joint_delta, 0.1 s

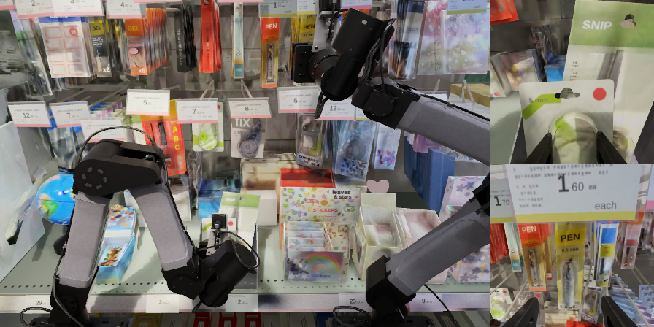R joints 72 53 74 1 69 -21, 209 -170 533, 99 3 12, 3 -100 0, 60. L joints -84 110 34 38 -83 -37, 201 29 96, 100 0 -6, 0 -100 -4, 39. Camera -517 -37 609, 92 1 -39, 0 -100 -1

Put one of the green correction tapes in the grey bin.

R500500500500500500499 L500499505478493490461
